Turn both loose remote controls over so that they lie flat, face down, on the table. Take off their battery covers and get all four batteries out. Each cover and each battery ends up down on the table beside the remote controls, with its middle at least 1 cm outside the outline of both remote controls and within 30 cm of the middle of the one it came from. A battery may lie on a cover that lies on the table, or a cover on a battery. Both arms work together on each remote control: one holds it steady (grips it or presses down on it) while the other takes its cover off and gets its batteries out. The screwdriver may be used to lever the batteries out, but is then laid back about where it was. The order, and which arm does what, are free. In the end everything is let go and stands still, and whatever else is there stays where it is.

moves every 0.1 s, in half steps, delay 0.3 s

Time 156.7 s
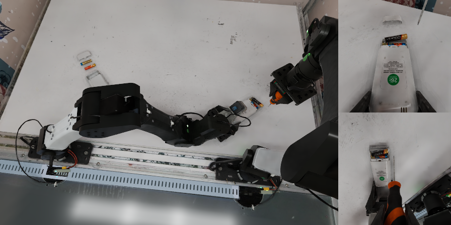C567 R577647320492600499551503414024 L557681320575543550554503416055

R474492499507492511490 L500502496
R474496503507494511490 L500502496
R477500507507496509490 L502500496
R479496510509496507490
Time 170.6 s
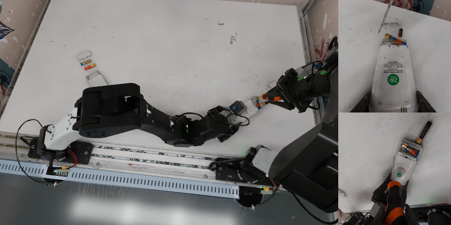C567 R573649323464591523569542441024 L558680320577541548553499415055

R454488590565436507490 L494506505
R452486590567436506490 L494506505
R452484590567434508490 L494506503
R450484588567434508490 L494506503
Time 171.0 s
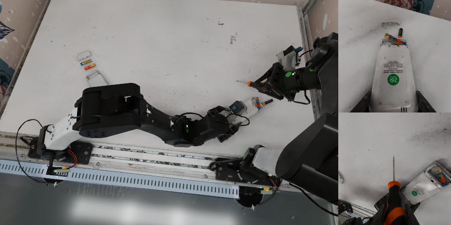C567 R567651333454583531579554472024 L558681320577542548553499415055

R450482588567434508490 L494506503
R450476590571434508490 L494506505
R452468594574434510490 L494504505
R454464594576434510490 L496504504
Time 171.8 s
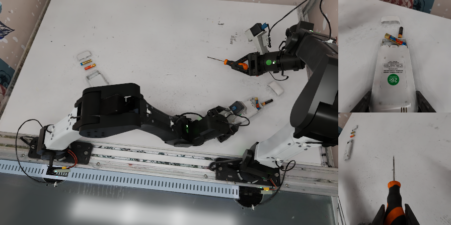C567 R552656358426560530565552556024 L558681319577542548553500415055

R447474566562436515490 L496502504
R450486558558438516490 L496502504
R451498550552440516490 L496500504
R459520529538454514490 L496500504
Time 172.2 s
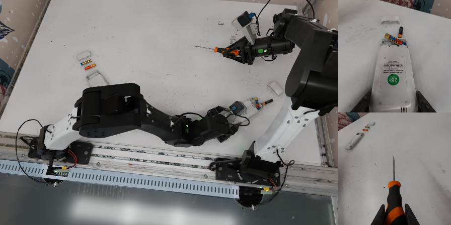C567 R546657372416550521539529587024 L558681319577542548553500415055

R467536514526466513490 L498500504
R477542497513480513490 L496500504
R486544498507490511490 L496500502
R490536501503496512490 L498500502
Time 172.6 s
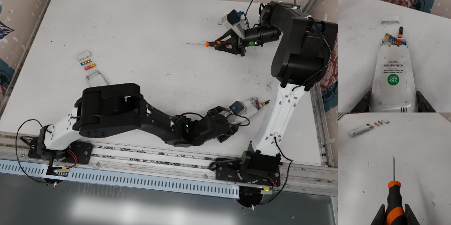C567 R540664382411545508511505599024 L558681319577542548553500415055

R490534501501500510490 L498500504
R490528501499500510490 L496500504
R490522501497502510490 L496500504
R492516503497502510490 L498500504
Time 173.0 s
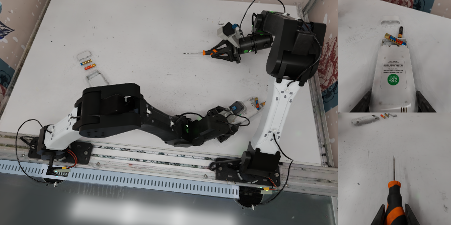C567 R539674381410543504504501600024 L558681319577543548553500415055

R492514501497502510490 L498500504
R492506501495502509490 L498500504
R492496501495502509490 L498500504
R492494499493502509490 L498500504
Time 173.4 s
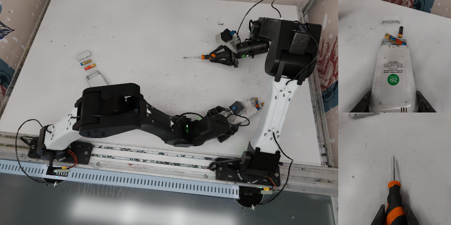C567 R539680381410543504504499600024 L558681319577543548553500415055

R492494499493502507490 L498500504
R492494497493502507490 L498500504
R492494497491502507490
R494494497491500507490
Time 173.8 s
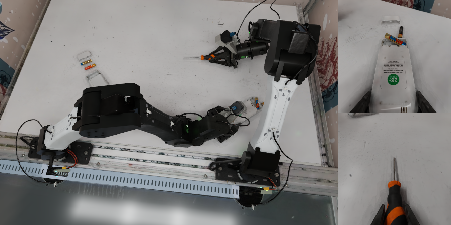C567 R539681381410542505504498600024 L558681320577543548553500415055

R494494497491500507490
R494494497491502507490
R494494497491502505490
R494494497491502505490
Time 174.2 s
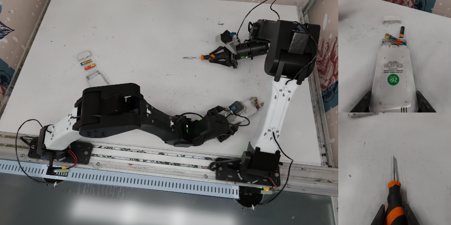C567 R539681381409542505504497600024 L557681320576543549554501416055

R494494497491500505490
R494494497491500505490
R496496500491502505490
R500498502491502505490
R500498502491502505514
R498498502491502505500
R500498500492500503500
R500498500492500503491
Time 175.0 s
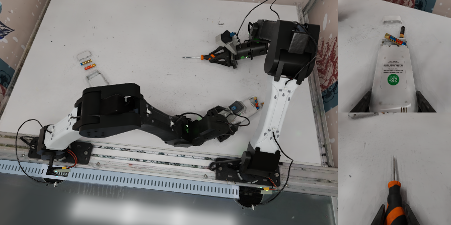C567 R539681381409541505504498600025 L557681320576543549554501416055

R500498500490500503491
R500498500490502503494
R500498500492502501500
R500498500492502501500
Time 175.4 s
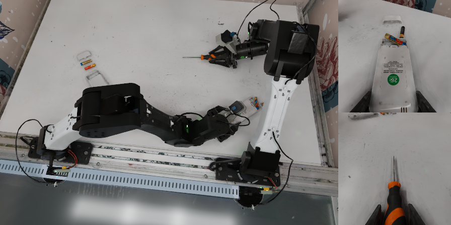C567 R538680381408540505504498600031 L557681320576543549554501416055

R500498500492502501500
R500498498492494487500
R502500498493488473500
R502500498495484458500
R503502494495480452500
R505502489494478448500
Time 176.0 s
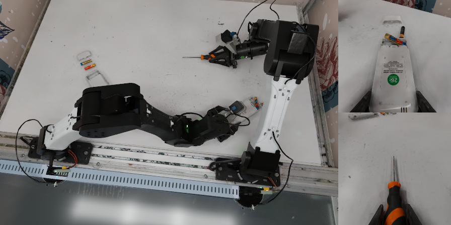C567 R538681382409542504503498600028 L557681320576543549554501416055

R507504489496476444500
R511504489499474442500
R513504488503472441500
R517506488505470441500
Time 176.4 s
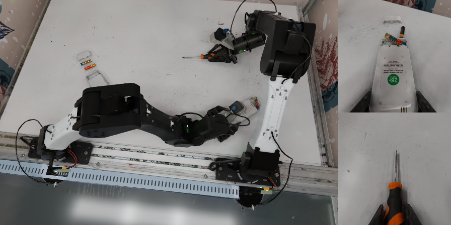C567 R538681382418557496494498600028 L557681320576543549554501416055

R519506490508470443500
R521506490508470443500
R525506491510470443500
R527508493512468442500
